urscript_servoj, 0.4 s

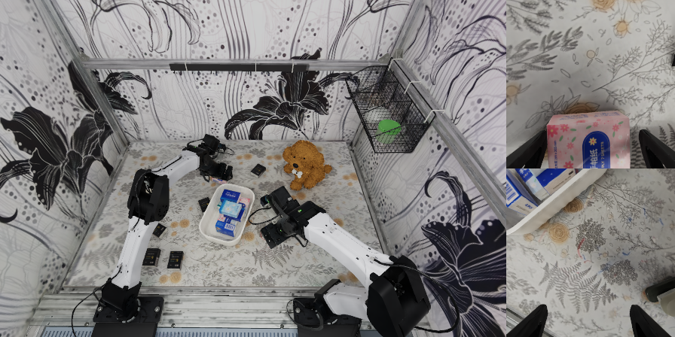R joints 34 70 49 -50 0 0, 215 -159 118, 28 19 -94, 56 -83 0, 81. L joints -22 143 120 -43 10 -5, 523 63 30, 32 -29 -90, -37 -91 17, 89. Camera -142 -84 888, 63 1 -77, 1 -100 0
servoj([0.5988, 1.2257, 0.8581, -0.8667, -0.0011, 0.0032]) # right
rq_move(29) # right
servoj([-0.3858, 2.4892, 2.0897, -0.7527, 0.1743, -0.0811]) # left
rq_move(4) # left

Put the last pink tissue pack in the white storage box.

rq_move(27) # right
servoj([-0.3874, 2.5194, 2.0603, -0.6895, 0.1739, -0.0933]) # left
rq_move(1) # left
